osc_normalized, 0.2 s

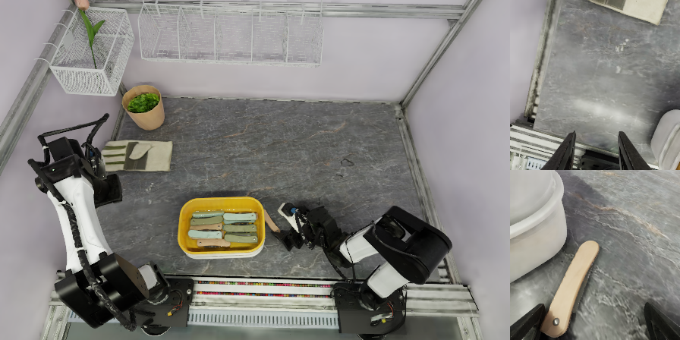R 217 -62 13, 46 68 -58, 82 -57 -1, 93. L 215 427 192, 23 8 -97, 31 -95 0, 40. Camera -96 43 936, 48 -1 -88, 2 -100 2

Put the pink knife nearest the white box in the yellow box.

[0.020, -0.014, -0.001, 0.000, 0.000, 0.000, -0.99, 0.000, 0.000, 0.000, 0.000, 0.000, 0.000, 0.16]
